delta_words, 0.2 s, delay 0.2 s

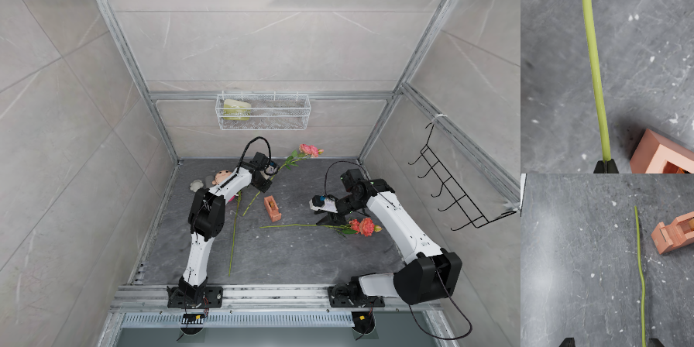R 224 676 352, -64 77 1, 0 -1 100, 44. L 23 787 585, 30 90 33, 74 0 -67, 2. Camera 889, 0 76 65, 100 0 0

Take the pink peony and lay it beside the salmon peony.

R left 21 up 9 near 20 tipnear 1 tipleft 5 open 1 L up 32 near 80 tipnear 3 cw 12 tipleft 3 close 2
